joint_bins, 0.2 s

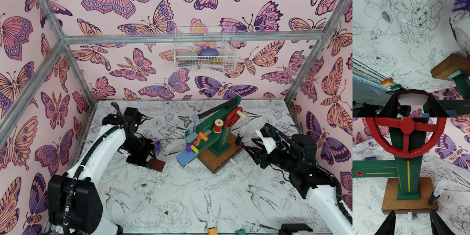R joints 1 54 35 -9 -33 -17, 303 -202 215, 72 56 -40, 62 -79 1, 45. L joints -13 90 78 -76 24 -79, 257 175 173, -6 -42 -91, 92 -37 11, 41. Camera -108 70 880, 64 1 -77, 0 -100 -2

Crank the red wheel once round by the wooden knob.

128 125 139 129 124 135 126 128 133 141 126 131 117 83
